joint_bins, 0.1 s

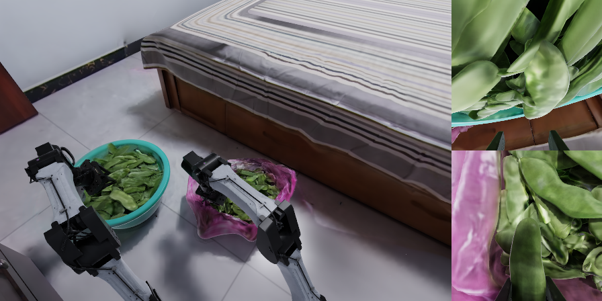R joints 45 126 123 -82 13 70, 341 59 146, 22 -9 -97, -43 -90 -1, 28. L joints 42 111 110 -75 36 -92, 371 432 222, 54 -30 -79, 70 67 22, 39. Camera -88 12 890, 67 2 -75, 2 -100 0

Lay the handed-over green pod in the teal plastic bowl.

129 124 122 136 131 115 71 126 126 126 128 131 134 104
